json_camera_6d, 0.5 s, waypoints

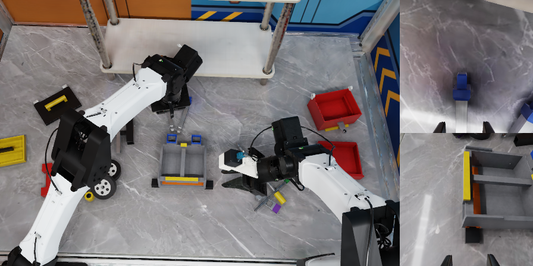R 66 110 851, -81 24 53, 3 -89 45, 31. L -87 -78 997, -9 17 98, 98 -17 12, 32. Camera 890, 2 -43 -90
{"right": {"position": [0.066, 0.110, 0.851], "rotation": [-0.581, -0.382, -0.719, 0.028, -0.892, 0.451], "gripper": 0.031}, "left": {"position": [-0.087, -0.078, 0.997], "rotation": [-0.191, -0.969, 0.155, 0.978, -0.174, 0.119], "gripper": 0.032}}

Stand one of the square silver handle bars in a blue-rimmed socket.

{"right": {"position": [0.066, 0.110, 0.851], "rotation": [-0.581, -0.382, -0.719, 0.028, -0.892, 0.451], "gripper": 0.032}, "left": {"position": [-0.089, -0.076, 1.006], "rotation": [-0.180, -0.970, 0.165, 0.980, -0.163, 0.111], "gripper": 0.032}}
